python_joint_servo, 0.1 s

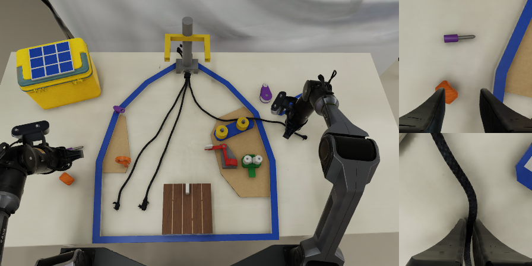R joints -9 131 -93 1 60 -63, 424 -346 16, -3 1 -100, 81 -58 -3, 6. L joints 13 73 -45 0 48 1, 261 352 151, 35 7 -93, 21 -98 0, 30. Camera 9 14 857, 42 -5 -90, -2 -100 5
right.servo_j([-0.160, 2.288, -1.616, 0.026, 1.047, -1.104])
right.gripper.move(0.006)
left.servo_j([0.219, 1.273, -0.785, -0.005, 0.833, 0.014])
left.gripper.move(0.030)

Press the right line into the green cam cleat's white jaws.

right.servo_j([-0.169, 2.203, -1.549, -0.020, 1.081, -1.089])
right.gripper.move(0.000)
